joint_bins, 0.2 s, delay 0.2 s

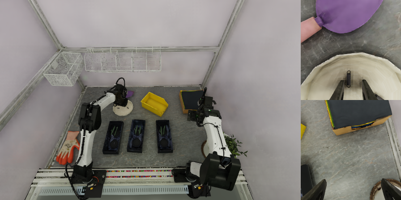R joints -12 72 62 -50 1 0, 304 -372 164, 47 -12 -88, -22 -98 1, 91. L joints -15 137 111 -41 0 0, 534 156 18, 37 -10 -92, -26 -96 0, 28. Camera -121 -68 877, 63 0 -78, -1 -100 -1

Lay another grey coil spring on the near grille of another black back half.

128 128 128 128 128 128 255 128 128 129 128 128 128 80
